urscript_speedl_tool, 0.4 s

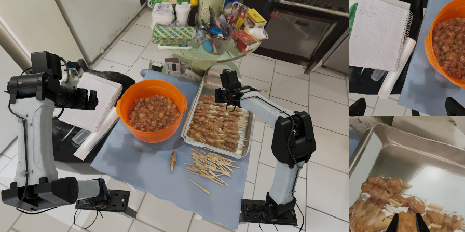R 244 741 592, 2 77 64, 100 -3 1, 20. L -322 546 404, 0 88 48, 100 3 -6, 95. Camera 853, 1 85 53, 100 -1 0

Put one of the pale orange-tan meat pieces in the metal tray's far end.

speedl(in_tool([-0.009, 0.118, 0.073, -0.26, -0.03, 0.26]), a=5) # right
rq_move(213) # right
speedl(in_tool([0.000, 0.000, 0.000, 0.00, 0.00, 0.00]), a=5) # left
rq_move(0) # left
